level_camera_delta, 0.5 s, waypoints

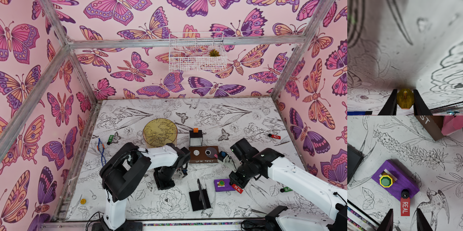R 245 796 303, -15 98 13, 68 1 73, 30. L -81 872 301, -32 94 -13, 37 0 -93, 22. Camera 887, -1 77 64, 100 2 0

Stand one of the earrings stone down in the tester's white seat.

R500500500500500500501 L502485500501499498496
